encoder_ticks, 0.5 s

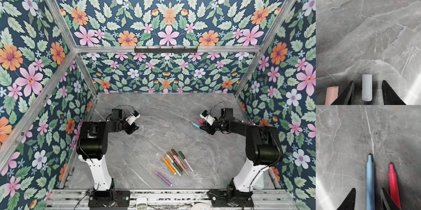R joints -4 105 55 -8 -36 -44, 408 -235 53, 45 55 -70, 77 -63 -1, 42. L joints 1 112 57 -2 32 39, 427 217 24, 45 -52 -72, -75 -66 1, 41. Camera -113 57 903, 64 1 -77, 0 -100 -1
2003,3245,2673,1955,1640,1550,42,2054,3321,2696,2027,2415,2490,41

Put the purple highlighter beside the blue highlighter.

2090,3082,2574,1918,1684,1638,42,2055,3273,2737,1933,2424,2494,42
